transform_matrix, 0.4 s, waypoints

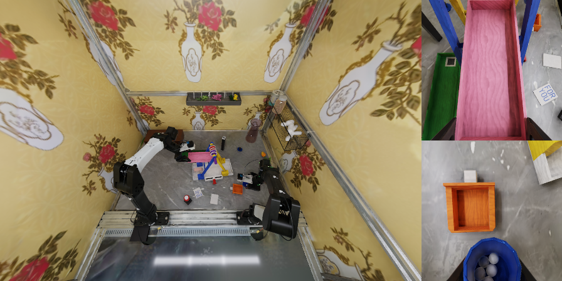R 184 -294 68, 13 33 -94, 98 -20 6, 45. L 322 90 204, 0 -67 -74, -100 -1 2, 69. Camera -134 -53 893, 65 0 -76, 0 -100 -1
right matrix: 0.169 0.977 0.126 0.184 0.923 -0.202 0.329 -0.294 0.347 0.060 -0.936 0.068; gripper: 0.045
left matrix: 0.021 -1.000 -0.002 0.322 -0.739 -0.014 -0.673 0.090 0.673 0.016 -0.739 0.204; gripper: 0.069

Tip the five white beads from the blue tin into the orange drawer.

right matrix: 0.164 0.984 0.064 0.163 0.920 -0.176 0.350 -0.286 0.355 0.001 -0.935 0.070; gripper: 0.000
left matrix: 0.017 -1.000 0.005 0.327 -0.748 -0.016 -0.663 0.091 0.663 0.008 -0.748 0.196; gripper: 0.029
